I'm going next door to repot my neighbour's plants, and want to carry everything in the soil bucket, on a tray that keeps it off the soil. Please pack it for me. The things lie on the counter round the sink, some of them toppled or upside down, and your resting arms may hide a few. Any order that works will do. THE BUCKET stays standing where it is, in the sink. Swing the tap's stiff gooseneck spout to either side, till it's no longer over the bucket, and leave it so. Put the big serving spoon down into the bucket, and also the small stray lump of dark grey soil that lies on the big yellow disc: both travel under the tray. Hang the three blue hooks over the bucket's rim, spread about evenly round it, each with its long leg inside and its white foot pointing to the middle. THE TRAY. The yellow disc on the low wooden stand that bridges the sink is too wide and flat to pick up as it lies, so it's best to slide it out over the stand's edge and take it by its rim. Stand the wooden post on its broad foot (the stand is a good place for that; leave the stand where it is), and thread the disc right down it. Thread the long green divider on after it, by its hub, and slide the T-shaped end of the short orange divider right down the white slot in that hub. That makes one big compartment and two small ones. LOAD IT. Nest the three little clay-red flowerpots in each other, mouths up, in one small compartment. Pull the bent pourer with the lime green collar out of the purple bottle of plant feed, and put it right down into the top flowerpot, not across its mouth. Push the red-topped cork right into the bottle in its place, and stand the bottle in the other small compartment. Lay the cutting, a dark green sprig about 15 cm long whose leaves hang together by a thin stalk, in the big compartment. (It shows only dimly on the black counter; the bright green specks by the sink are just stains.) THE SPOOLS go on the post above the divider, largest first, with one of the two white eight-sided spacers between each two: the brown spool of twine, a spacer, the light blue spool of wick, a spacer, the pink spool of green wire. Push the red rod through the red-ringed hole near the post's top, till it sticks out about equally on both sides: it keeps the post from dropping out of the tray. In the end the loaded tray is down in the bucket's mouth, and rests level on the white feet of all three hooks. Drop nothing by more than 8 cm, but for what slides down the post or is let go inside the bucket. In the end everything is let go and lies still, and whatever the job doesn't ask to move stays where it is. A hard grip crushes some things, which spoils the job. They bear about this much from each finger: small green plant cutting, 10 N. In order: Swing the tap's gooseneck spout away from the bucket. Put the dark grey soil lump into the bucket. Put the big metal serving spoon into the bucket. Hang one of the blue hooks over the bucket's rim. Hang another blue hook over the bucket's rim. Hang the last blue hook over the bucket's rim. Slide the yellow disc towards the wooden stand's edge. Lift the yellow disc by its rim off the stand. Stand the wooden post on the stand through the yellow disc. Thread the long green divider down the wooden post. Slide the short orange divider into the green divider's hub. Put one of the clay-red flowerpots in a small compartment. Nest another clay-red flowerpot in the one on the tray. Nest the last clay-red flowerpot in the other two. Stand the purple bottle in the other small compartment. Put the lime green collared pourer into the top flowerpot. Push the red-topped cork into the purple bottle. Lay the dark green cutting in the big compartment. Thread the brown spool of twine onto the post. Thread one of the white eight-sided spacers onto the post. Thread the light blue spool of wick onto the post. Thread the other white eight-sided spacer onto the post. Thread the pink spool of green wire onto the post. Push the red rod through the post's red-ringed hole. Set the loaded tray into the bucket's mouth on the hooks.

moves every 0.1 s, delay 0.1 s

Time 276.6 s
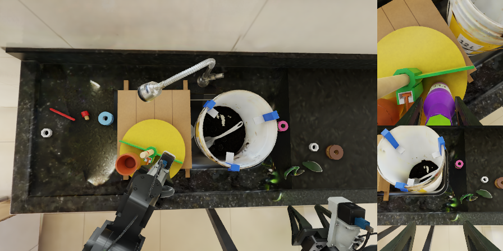C584 R578609210499582557600500502069 L487636229523588542587500451047

L495460482504500499500
L498449478507501500500
L500448471507501500500
L502451464506501499500
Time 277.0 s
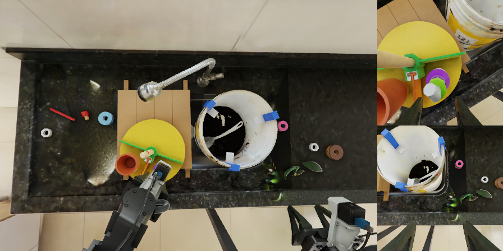C584 R578609210499582557600500502069 L485625221523588541587501450047

L499455478504500498500
L495457496502499497500
L497471515502499497500
L499485521503499497500
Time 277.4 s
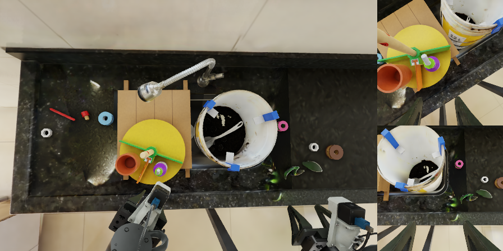C584 R578609210499582557600500502069 L485611217524587543587501450047

L499500520
L500503516
L501499515502501498500
L501496512502501498500
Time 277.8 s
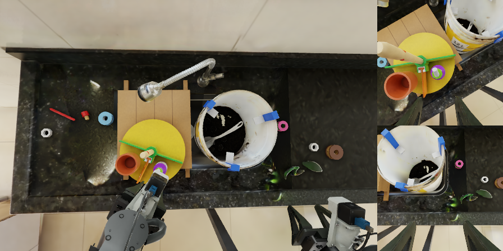C584 R578609210499582557600500502069 L485612223524587543587500452047

L501500508501501498491
L502504505501501499491
L502507503500502500500
L501509501
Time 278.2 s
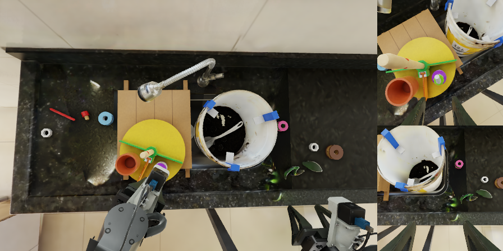C584 R578609210499582557600500502069 L485612225524586544588500452038

L501510500
L501508500
L500508498
L500508498
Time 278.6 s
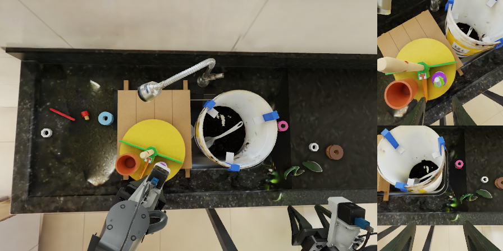C584 R578609210499582557600500502069 L486613225524586544588500452038

L499508497
L499508497
L499508497
L499508497
L499506497
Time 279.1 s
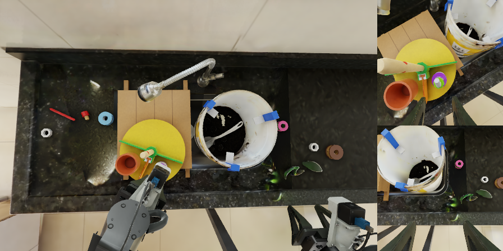C584 R578609210499582557600500502069 L486614225525586544587500451038

L499503498
L499502499
hold
hold
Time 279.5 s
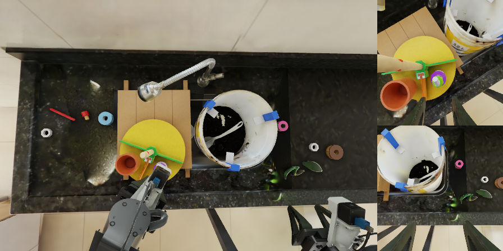C584 R578609210499582557600500502069 L486615225525587543587500450038

hold
L500507505
L501513508500499501500
L501515507
L501516505
L501513505
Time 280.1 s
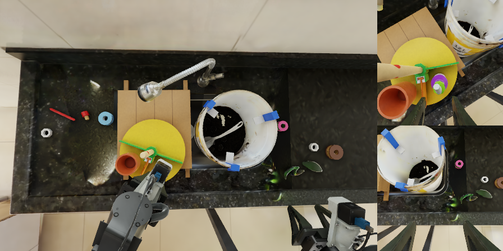C584 R578609210499582557600500502069 L486618227525587543587500450038

L501511505
L501511504
L501510504
L501510503
